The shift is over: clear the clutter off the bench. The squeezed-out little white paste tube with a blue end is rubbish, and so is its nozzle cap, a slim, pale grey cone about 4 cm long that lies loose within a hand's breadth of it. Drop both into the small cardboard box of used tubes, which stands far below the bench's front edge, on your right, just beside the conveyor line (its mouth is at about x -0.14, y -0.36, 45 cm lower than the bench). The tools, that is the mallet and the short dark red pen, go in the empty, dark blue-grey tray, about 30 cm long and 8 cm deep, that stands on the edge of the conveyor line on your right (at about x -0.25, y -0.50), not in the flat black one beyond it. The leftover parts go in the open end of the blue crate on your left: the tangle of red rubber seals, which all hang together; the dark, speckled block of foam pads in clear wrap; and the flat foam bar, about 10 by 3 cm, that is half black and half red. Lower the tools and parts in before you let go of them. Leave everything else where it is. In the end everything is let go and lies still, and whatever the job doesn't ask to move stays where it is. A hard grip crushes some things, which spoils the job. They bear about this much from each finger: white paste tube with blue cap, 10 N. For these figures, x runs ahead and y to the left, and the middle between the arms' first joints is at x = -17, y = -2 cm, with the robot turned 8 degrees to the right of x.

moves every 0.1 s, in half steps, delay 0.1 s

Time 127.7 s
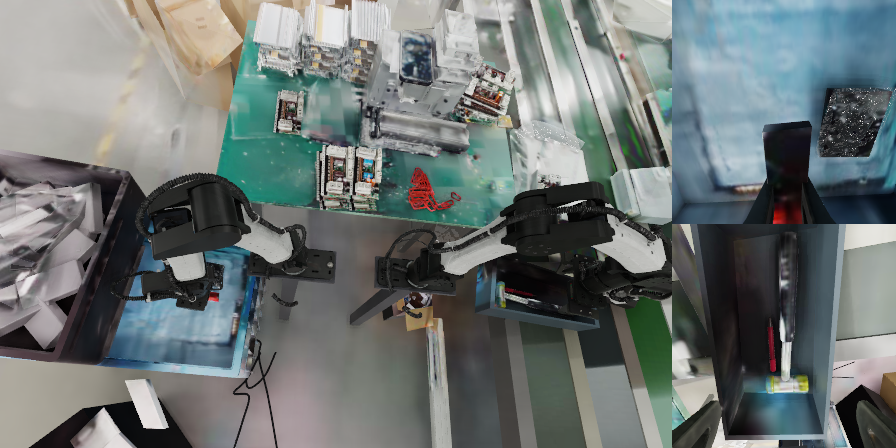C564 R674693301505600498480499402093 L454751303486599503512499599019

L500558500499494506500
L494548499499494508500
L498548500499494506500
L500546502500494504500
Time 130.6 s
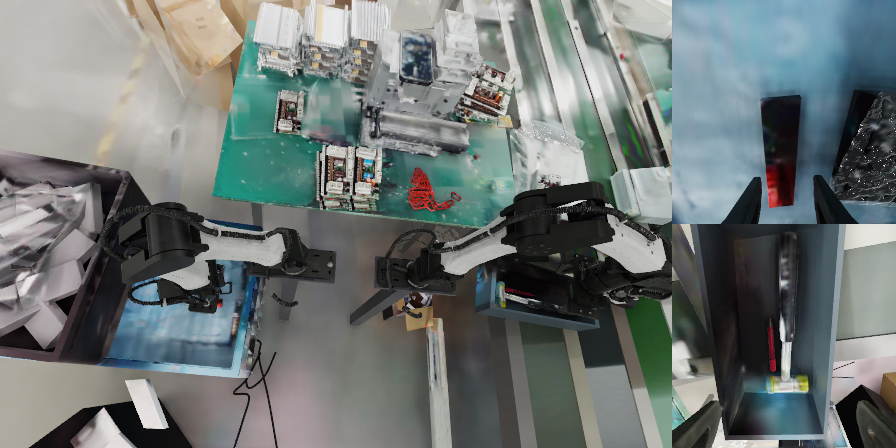C564 R674693301505600498480499402094 L456759303483598502507499600037

L509350521499518494500
L536360532500520486500
L560370545502522480500
L567372552501522478500
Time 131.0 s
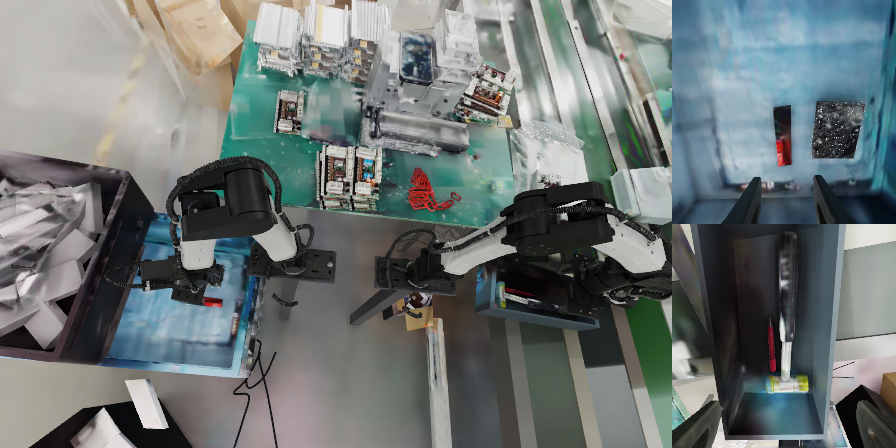C564 R674693301505600498480499402094 L452734306476597501514502599037

L570376562499524478500
L565374569498524480500
L568380578496522482500
L573388582496518484500
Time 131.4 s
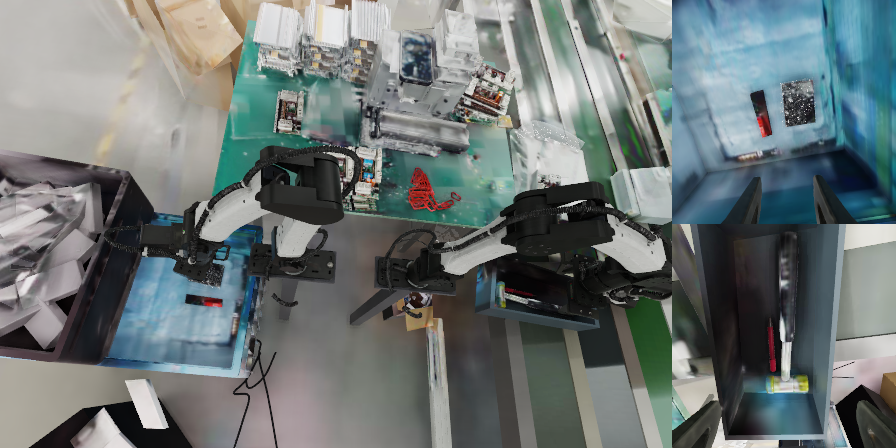C564 R674693301505600498480499402094 L458715319480598506530500595037

L574410574494512485500
L568426560492508487500
L559436551493504489500
L540450529493500495500
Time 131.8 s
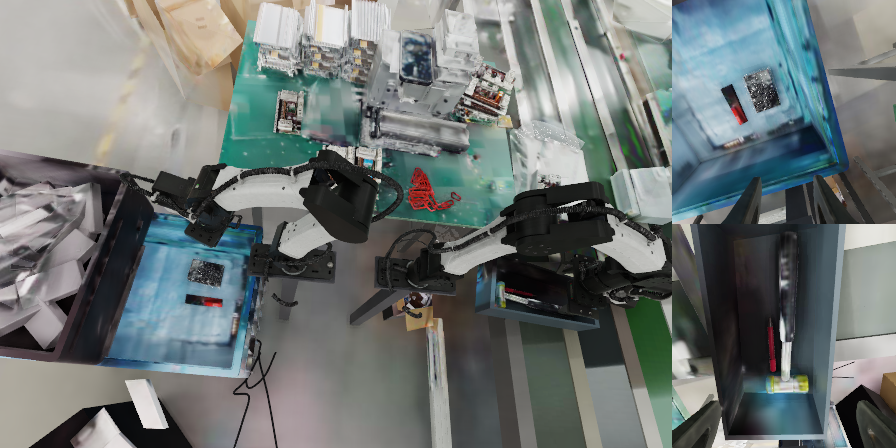C564 R674693301505600498480499402094 L468705333488599508542498591037

L534450532494500499500
L535450540492502501500
L537444558494506503500
L525450539497500506500
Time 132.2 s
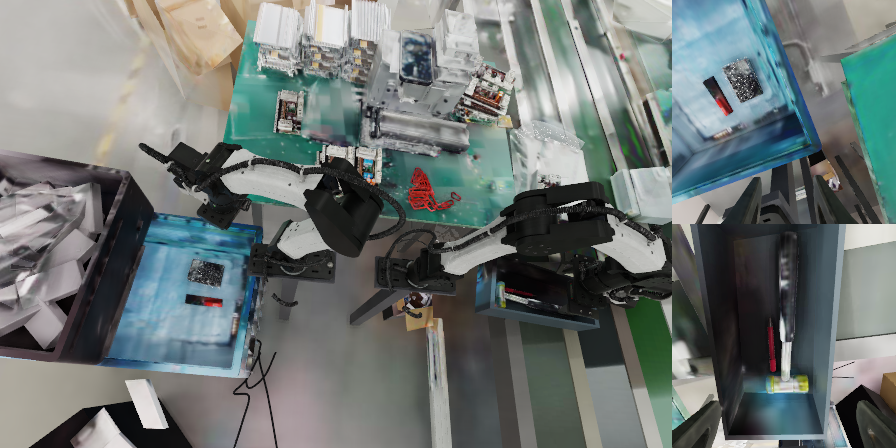C564 R674693301505600498480499402094 L474701343492599507549498587037

L528452535497498506500
L537452536495500507500
L547446551497508506500
L532452534497502506500
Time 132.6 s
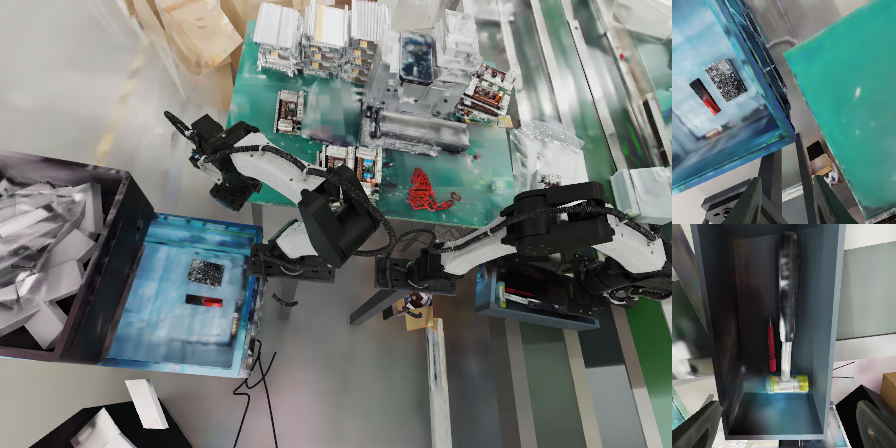C564 R674693301505600498480499402094 L481697352492599507555499584037

L535458526497500506500
L544462527495500505500
L557458537495506505500
L539462525497502504500
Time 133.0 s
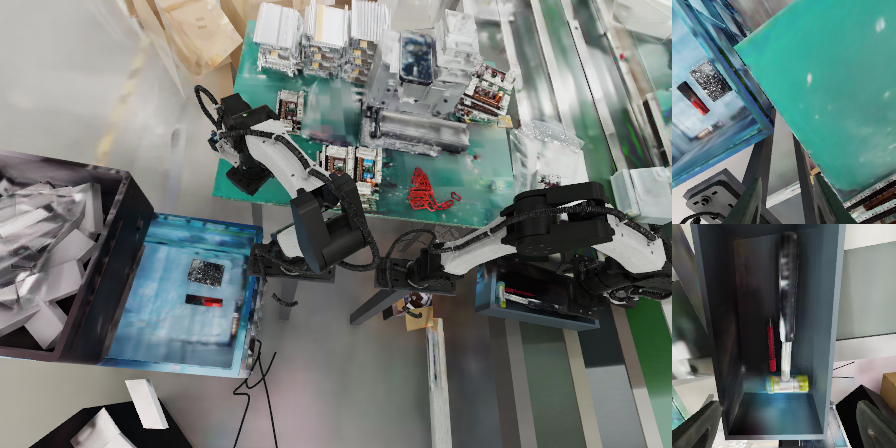C564 R674693301505600498480499402094 L490693359493600507560499580037

L541464519497500506540
L548466516497500506540
L566464526497506506536
L545466519499502506517
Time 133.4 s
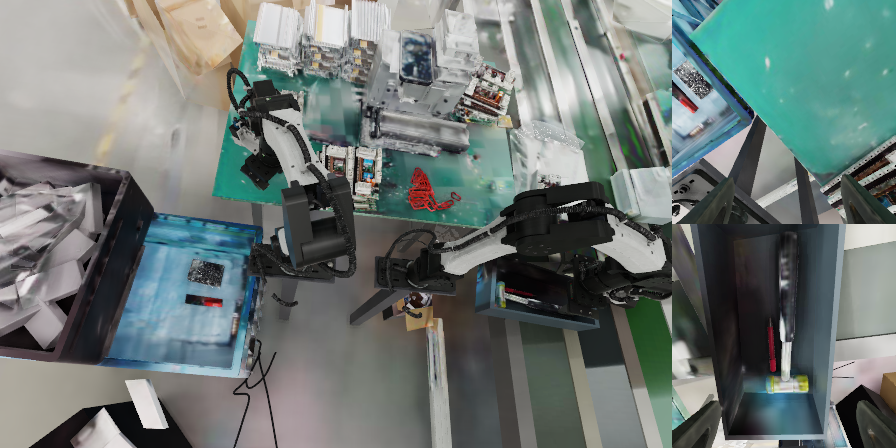C564 R674693301505600498480499402094 L500691364494600507565499576085

L544468515499500506509
L550468512499500508500
L566468516499506508500
L548470512501502508500
